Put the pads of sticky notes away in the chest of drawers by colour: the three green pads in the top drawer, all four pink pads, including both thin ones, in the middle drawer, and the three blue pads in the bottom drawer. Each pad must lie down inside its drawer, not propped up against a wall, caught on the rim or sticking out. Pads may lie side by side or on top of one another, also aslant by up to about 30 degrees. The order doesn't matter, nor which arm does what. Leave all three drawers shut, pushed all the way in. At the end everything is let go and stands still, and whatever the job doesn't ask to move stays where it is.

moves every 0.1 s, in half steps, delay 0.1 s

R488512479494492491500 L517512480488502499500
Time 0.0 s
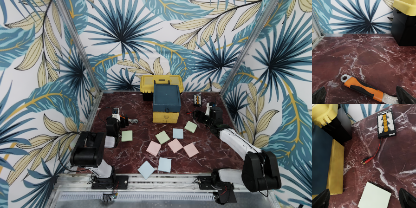C550 R577689380484559579592537490094 L437699384498530595600499502094

R478524459489484484500 L534524458478504499500
R456546418479468467500 L562542412458506499500
R443558386473456455500 L578560376440504501500
R432562370471448451500 L592562359433506503500
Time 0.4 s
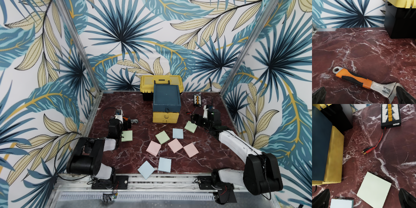C550 R572693372481566573595530498094 L445700377503538592600499497094

R434564364472446450500 L592566354431506506500
R434566367473448453500 L589566355432508512500
R434566367474448454500 L591550363436508513500
R437558379478450459500 L596536367441510513500
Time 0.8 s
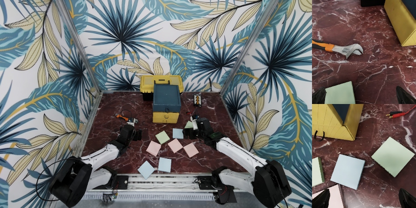C550 R557702352475579556596512526094 L467706357515562577598497482094

R441554387480452463500 L597530368445510514500
R456542415485462474500 L594530376447512518500
R463534436487470481500 L587534382449514522500
R485520467494486488500 L564522416465512521500
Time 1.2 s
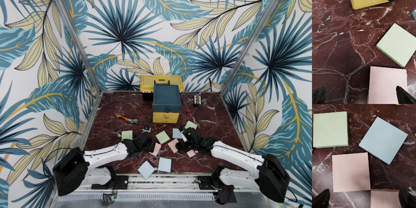C550 R545709335473588540586502551094 L490708337523581554594495467094

R499510484497494490500 L548510441478514516500
R505502496500500493500 L518506469489506512500
R508502499500500493500 L500502483494502508500
R506500499 L490502493495498506500
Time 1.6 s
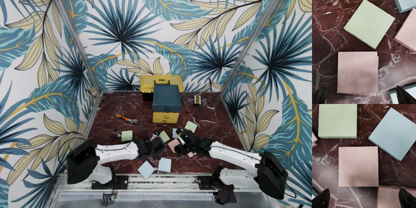C550 R543711332474589537583501555094 L499710328523587544591497459094

R506500499 L490502497496498505500
L491500498496498505500
L492500497
R499496502 L495500496
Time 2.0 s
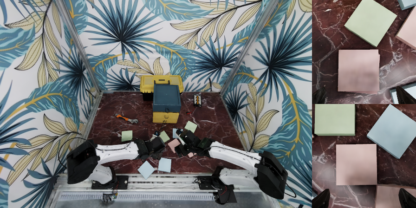C550 R544711332476590537584499555094 L499710328521588543591498459094

R498496503
R495494504
R495496504
R498496503
